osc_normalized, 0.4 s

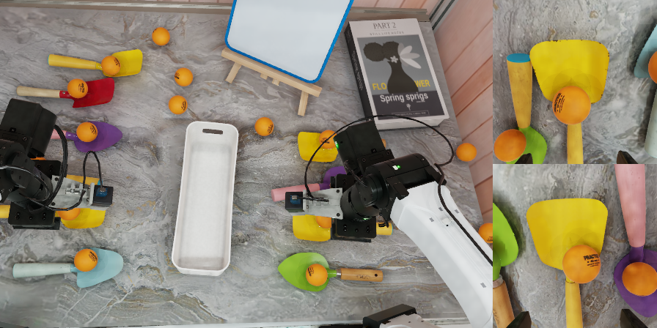R 215 -245 94, 10 2 -100, 99 -8 10, 61. L 241 253 96, 10 -1 -100, -99 4 -10, 60. Camera -4 0 856, 38 -10 -92, -4 -100 9

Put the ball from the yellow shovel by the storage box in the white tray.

[0.048, 0.039, -0.284, 0.001, 0.006, 0.000, -0.28, 0.027, -0.020, -0.268, 0.001, 0.006, 0.000, -0.29]
